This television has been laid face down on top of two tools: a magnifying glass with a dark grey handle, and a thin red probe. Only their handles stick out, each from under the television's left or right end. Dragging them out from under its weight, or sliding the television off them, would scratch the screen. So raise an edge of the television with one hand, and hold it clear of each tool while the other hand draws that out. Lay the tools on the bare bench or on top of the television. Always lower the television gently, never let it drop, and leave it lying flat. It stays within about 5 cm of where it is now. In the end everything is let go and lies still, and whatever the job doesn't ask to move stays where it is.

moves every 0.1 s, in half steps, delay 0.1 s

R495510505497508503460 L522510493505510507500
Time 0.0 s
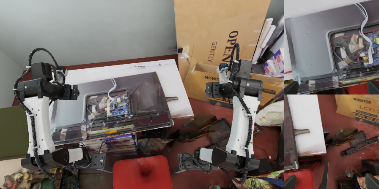C561 R584677346504589545600497498094 L407678343501590544600500497094

R490520510492514508460 L546520486507522516500
R486532515489524512476 L566528478512530521500
R483538521487528513500 L569518476519530525500
R486536519487532512500 L557512482524524524500
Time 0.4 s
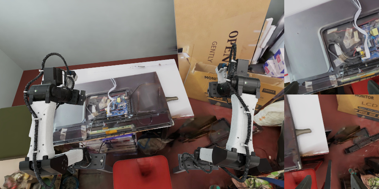C561 R581681347502592540600502492053 L418685339503590543598506481094

R487534524487534512500 L552514485524520520500
R485536523489536512500 L552520489525518518500
R484540525487538512500 L556524488525516516500
R490530518490530508500 L540512494522510511500
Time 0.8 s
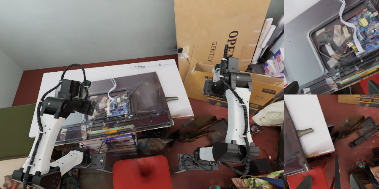C561 R578687350501594533597507478053 L429691334503587548592517464094

R487532522492532507500 L538510496525508509500
R485536523490532506500 L542516495525508509500
R478544526488534508500 L556526486526514510500
R485538523490530506500 L541514492523508507500
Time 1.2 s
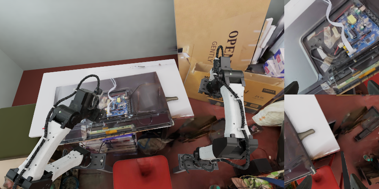C561 R574692353501596527594509466053 L438698330504585553585525454094

R485540521490532506500 L536512496525506506500
R481540522490534506500 L542514495528506504500
R476548525489536506500 L556526486527512506500
R481542520489530504500 L541514492526506504500
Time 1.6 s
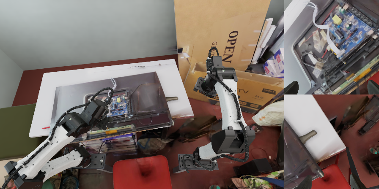C561 R571698356500598522588511454053 L447704326506581558577533445094

R481542520489532504500 L538512496528504502500
R481542522491534504500 L544514495529506500500
R474552525489536506500 L556526486530512502500
R479544520489530504500 L542514493527506500500
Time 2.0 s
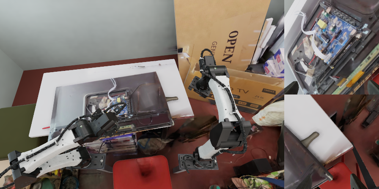C561 R567704359499599517581511442053 L455711322510577564569541440094

R479546520489530504500 L544516495526504502500
R475546519489532504500 L548520494529506500500
R471552522489536506500 L559532484530512504500
R476544515489530504500 L545522491524506501500
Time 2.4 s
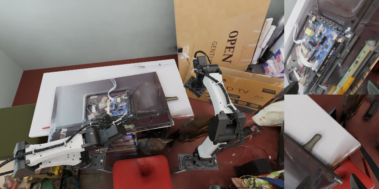C561 R563711363498599512572509432053 L463717318513572569560550437094

R476546515489530506500 L546516494527506498500
R472546514489532506500 L553518493529508496500
R466554517486536507500 L561532483531514501500
R468546514488530508500 L549522490525508499500
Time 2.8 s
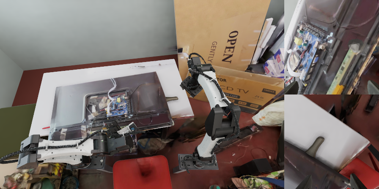C561 R560718366498600507562507422053 L470725314516566573550558436094

R468544514488532510500 L550518495527508498500
R466542517488534510500 L556520496531510499500
R461548518488536510500 L561534491534514503500
R454554523485542511500 L564540498539516509500
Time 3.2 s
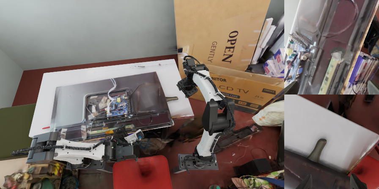C561 R556726368496600501550503414053 L478732311520560577542566438094

R453550529487546513500 L568536509545516510500
R462536524489540512500 L556518514540510505500
R462534522489542512500 L551510528543508509500
R460534522489544512500 L551502538547506510500
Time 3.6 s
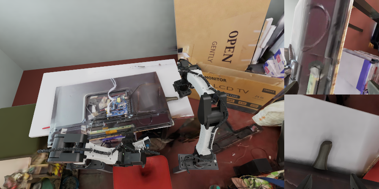C561 R551735371492600497533500406053 L486741312522550584531578445094

R466524517492534510500 L536498532539504510500
R468522514490530510500 L528492541540500513500
R473516511492528508500 L520480549540496513500
R475512511492524508500 L512484550538494514500
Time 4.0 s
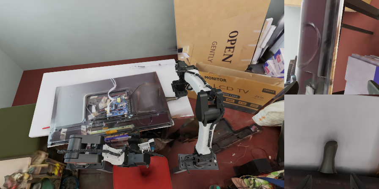C561 R548739374488599496519498402053 L492744316523539589521588457094

R480510506492518507500 L504482546537492518500
R483504502493512505500 L501476541535492516500
R485500501495506503500 L496476538532490515500
R488498499495504503500 L493478533528488514500
